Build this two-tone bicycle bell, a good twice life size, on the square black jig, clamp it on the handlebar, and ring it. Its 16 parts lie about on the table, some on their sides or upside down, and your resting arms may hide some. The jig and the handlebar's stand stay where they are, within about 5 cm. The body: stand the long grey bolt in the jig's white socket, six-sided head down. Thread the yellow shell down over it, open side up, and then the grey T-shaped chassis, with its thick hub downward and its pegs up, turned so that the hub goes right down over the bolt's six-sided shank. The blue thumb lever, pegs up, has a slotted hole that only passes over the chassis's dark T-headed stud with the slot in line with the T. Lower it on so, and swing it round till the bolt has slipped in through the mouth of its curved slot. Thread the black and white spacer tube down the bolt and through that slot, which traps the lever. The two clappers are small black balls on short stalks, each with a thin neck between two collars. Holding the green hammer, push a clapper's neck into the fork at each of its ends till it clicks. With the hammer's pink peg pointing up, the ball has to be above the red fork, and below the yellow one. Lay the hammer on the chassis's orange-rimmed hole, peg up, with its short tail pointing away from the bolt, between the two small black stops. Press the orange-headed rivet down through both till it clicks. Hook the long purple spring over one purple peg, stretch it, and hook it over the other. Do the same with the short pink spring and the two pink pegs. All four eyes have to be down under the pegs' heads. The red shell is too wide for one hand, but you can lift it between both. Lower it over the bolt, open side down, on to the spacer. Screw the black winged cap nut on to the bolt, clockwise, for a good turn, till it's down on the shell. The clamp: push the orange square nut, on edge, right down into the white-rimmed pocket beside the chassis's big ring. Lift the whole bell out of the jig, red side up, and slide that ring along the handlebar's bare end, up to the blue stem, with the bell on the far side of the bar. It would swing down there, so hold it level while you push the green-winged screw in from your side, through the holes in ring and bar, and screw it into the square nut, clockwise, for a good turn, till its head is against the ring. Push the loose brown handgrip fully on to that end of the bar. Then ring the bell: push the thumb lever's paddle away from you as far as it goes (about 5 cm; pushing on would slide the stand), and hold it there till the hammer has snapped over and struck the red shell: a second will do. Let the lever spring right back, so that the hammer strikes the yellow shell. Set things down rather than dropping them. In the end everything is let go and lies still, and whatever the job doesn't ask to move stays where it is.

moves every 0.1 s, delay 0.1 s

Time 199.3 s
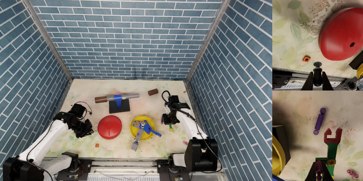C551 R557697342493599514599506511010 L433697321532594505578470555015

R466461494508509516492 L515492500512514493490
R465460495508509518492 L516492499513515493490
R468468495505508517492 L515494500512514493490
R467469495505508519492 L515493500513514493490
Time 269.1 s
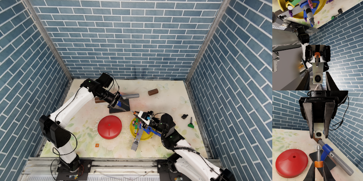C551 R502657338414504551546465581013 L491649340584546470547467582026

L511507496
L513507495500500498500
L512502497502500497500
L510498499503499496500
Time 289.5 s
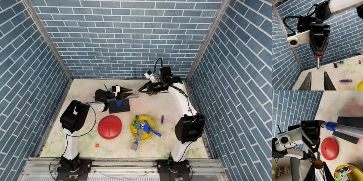C551 R509651375411545511546581537013 L497654376597475500509534406020

L496505498
L498503499
hold
hold
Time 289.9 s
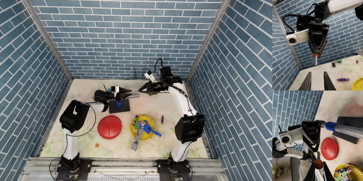C551 R509651375411545511546581537013 L496655376597476500508532405020

hold
hold
R500503493503496494490 L485502501497493502500
R499506486504491488490 L470505501493487504500
R499504488504492489490 L473502503494487503500
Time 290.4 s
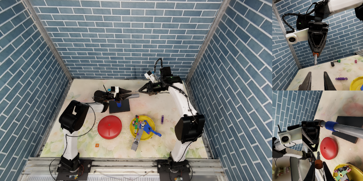C551 R510652374413549510548579538013 L492657374598479504510526404020

R497503483506490487490 L470499507495484503500
R497505477506488484490 L469504509493482503500
R498503481506490487490 L475510508493485504500
R499507481506489485490 L471508510493484504500
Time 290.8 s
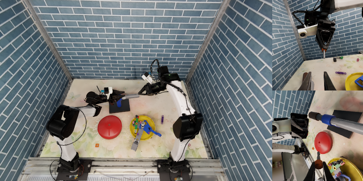C551 R508653370419559504554570547013 L481656374596482520523521405020

R500512478506488483490 L467509510492482505500
R500508483505490487490 L474511508492485504500
R499510482506489485490 L470509509492484505500
R501513481506489483490 L467511509491482505500
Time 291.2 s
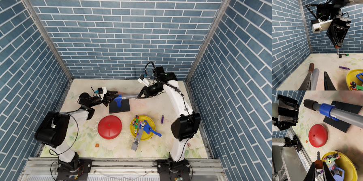C551 R508657365427569499558562554013 L473657374594487533535516408020

R500509485505491487490 L473513508492485505500
R500511484506489486490 L469511508492484505500
R501514482507489484490 L466513508490483506500
R501511485506491486490 L472514507491486506500
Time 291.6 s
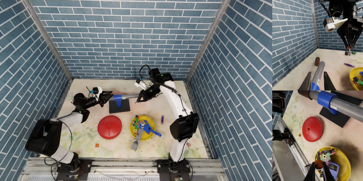C551 R507661361438578496560550562013 L463658375588493547548510413020

R501515481506490485490 L469513506491485506500
R504515480507489483490 L466516506489484507500
R504511483506491487490 L471517506490486506500
R503509482508490486490 L468515505490485506500
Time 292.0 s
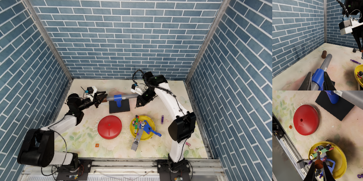C551 R506669356452587492560539570013 L452659376579501561561505421020

R504510482509489485490 L465518504489484507500
R503505484508491488490 L471517504490487506500
R502508484509490487490 L468516503490486506500
R504512485510489486490 L465518503488484507500
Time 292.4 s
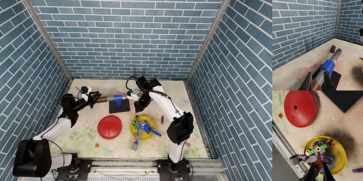C551 R505675351466594490557529577013 L442661376569510572572501431020

R504508487509491489490 L471515503491487506500
R502510488509491489490 L471511503492487506500
R503509491510492490490 L473510503492488506500
R502511489510491489490 L471508504492488506500
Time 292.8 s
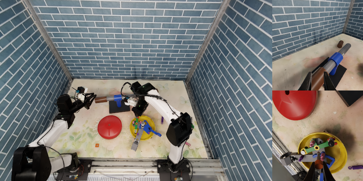C551 R505682346480598491552518584013 L432665376557520579581497442020

R501504493508493493490 L479502504495492505500
R502501496508495495490 L489497505499496504500
R502500498508496496490 L496496504501499504500
R502501495507495495490 L498494504502500504500
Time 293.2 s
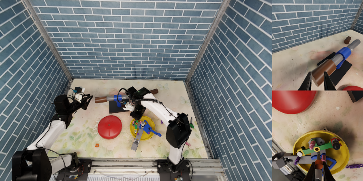C551 R505687344490599494547510588013 L426668376550528582586495450020

R500499494506495496490 L499492504503500503500
R501498495506496497490 L499491505503500503500
R501498496505497497490 L499491504503500502500
R501498495505497497490 L500494503502500502500
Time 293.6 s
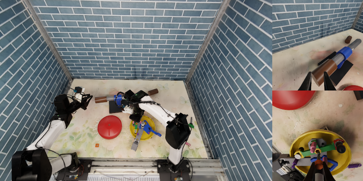C551 R505691342496600496543505590013 L425667376549528583587497450020

R500497496505497497490
R501497496504498498490
R502495498503499499490 L501502501
R502493498503500500490
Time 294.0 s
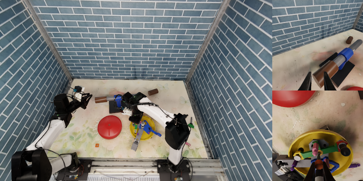C551 R504692341499600497541503591013 L425666377548527583587499450020

R501493498
R501493498
R501492498
R501492498
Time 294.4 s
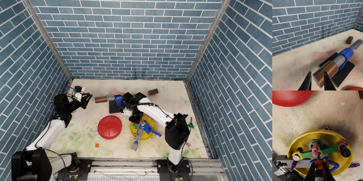C551 R505692341500600498540502591013 L425666377548527583587499450020

R501493498
R501496499
hold
R501501499
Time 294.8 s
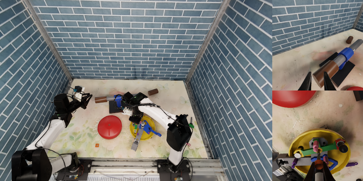C551 R505690341499600501540500592013 L425666377548528583587499450020

hold
R501502499
R501501499
hold
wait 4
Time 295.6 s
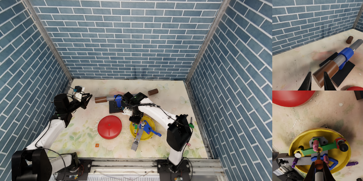C551 R505690340499600500540500591013 L425666377548528583587499450020

R501502500501500501490
R502502500502500501490
hold
R499497503503500503490
R498496504503500503490
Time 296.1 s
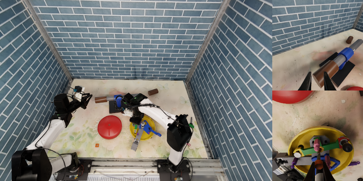C551 R506692339500600499540501591013 L425666377548528583587499450020

R498496504503499503490
R498496504503499502490
R499497503
R499499502
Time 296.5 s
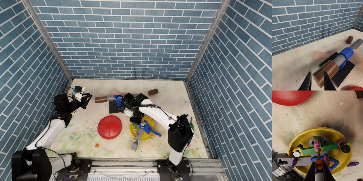C551 R505691340498600501540499591013 L425666377548528583587499450020

hold
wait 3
R500501500
R500503500
R500504500
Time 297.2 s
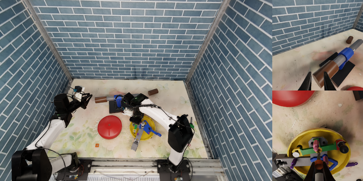C551 R505691340498600502540499592013 L425666377548528583587499450020

R500505500
R500505500
R500505500
R499505500
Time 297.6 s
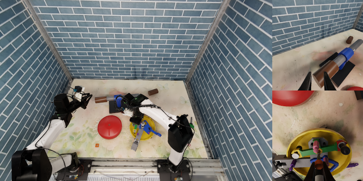C551 R505692340498600502540499592013 L425666377548528583587499450020

R498505501
R498506501
R499509500
R499510500
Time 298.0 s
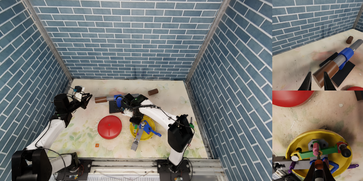C551 R505694340498600502540499592013 L425666377548528583587499450020

R499511500
R499511500
R500511500
R500508499
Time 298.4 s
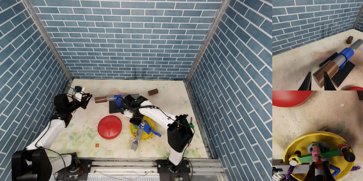C551 R505696341498600503540498592013 L425666377548528583587499450020

R500505499
R500503499
R500503499
R500503499
R500503499
R500503499
R500503499
R500503499
R500503499
R500503499
R500503499
R500503499
R500503499
R500503500
R501502500
R501502500
R501502500
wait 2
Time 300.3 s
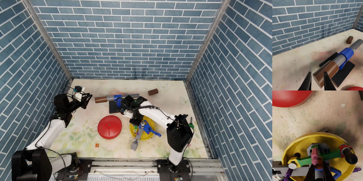C551 R505697341498600503540498592013 L425666377548528583587499450020

hold
R501499499500501500514
R501498499500501500512
R501498500500500500509
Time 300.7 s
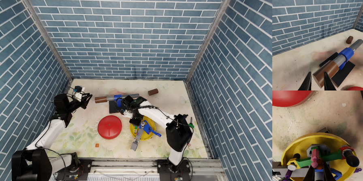C551 R505698340498600502540499592019 L425666377548528583587499450020

R500497501
R499497501
R499497501
R499497501
R499497501
R499497501
R499497501
R499497501
R499497501
R499497501
R499497501
R499497501
R499497501
R499498501
hold
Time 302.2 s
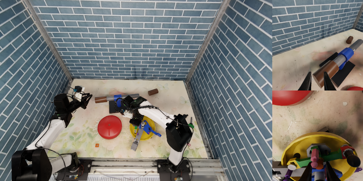C551 R505698340499600502540499592024 L425666377548528583587499450020

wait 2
R499491501
R498483501
R498485501
R501494499
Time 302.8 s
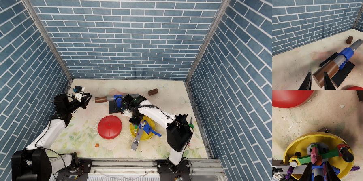C551 R504693342497600504540498592024 L425666377548528583587499450020

R503502496
R503503496
R502503497
R502503497
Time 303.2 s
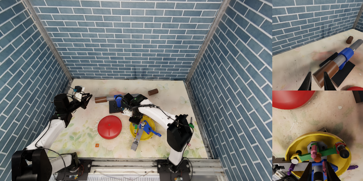C551 R504693341498600503540498592024 L425666377548528583587499450020

R502503497
R501503498
R501503498
R502503498
R501503498
R501502499
hold
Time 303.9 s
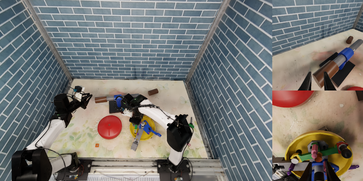C551 R505694341498600502540499592024 L425666377548528583587499450020

hold
R500500500500500500477
R499500500501500500477
R499500500501500500493
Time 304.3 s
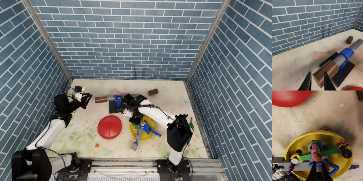C551 R505694341499600502540499592004 L425666377548528583587499450020

hold
hold
R500499502
R499499502
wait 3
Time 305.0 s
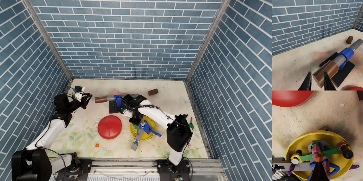C551 R505694340499600502540498592000 L425666377548528583587499450020

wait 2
R500502500
R500505500
R500505500
R500506500
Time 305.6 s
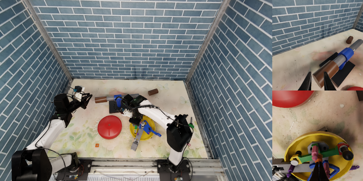C551 R505695341499600503540498592000 L425666377548528583587499450020

R500507500
R500506500
R500507500
R500508500
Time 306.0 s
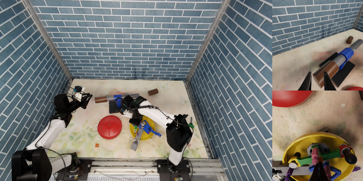C551 R505697341499600503540498592000 L425666377548528583587499450020

R500508500
R500510500
R500512500
R500511499
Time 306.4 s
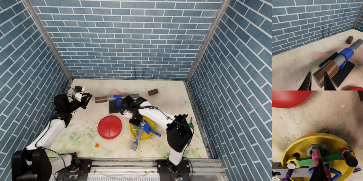C551 R504697341498600504540497592000 L425666377548528583587499450020

R501511499
R501511498498501498500
R502511498497500498500
R502511498497500498500
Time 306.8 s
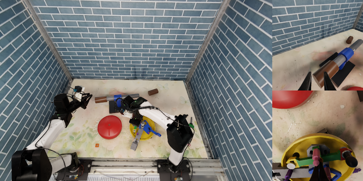C551 R504697341497600504540497592000 L425666377548528583587499450020

R502511498497500498500
R502511498498500498500
R502511498498500498500
R502511498498500498500
R502510498497500498500
R502511498497500497500
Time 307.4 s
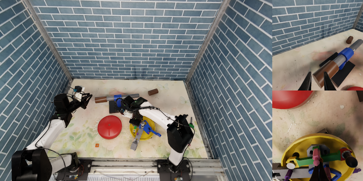C551 R504697341497600505540497592000 L425666377548528583587499450020

R501497498498500498500
R501483498499500499500
R503468499500503500514
R505455501501505501506
R516451501502512502505
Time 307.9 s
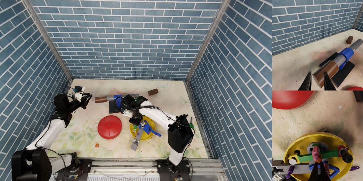C551 R504693341497600505541497591006 L425666377548528583587499450020

R527450500502519502500
R535455500502523501507
R537460502502526501506
R535472501501526501509
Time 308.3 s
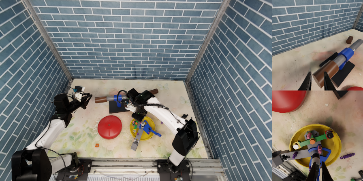C551 R510680342494599510555495583010 L425666377548528583587499450020

R534480501501527502506
R533487502502527502508
R533493502503527502505
R533502502502526502508
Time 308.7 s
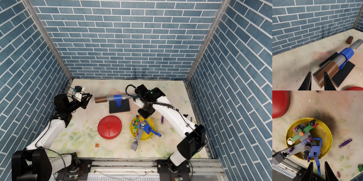C551 R521674343495599514578495563022 L425666377548528583587499450020

R532506504503526502506
R530511507504526503508
R529513510506527503506
R528517511506527504508
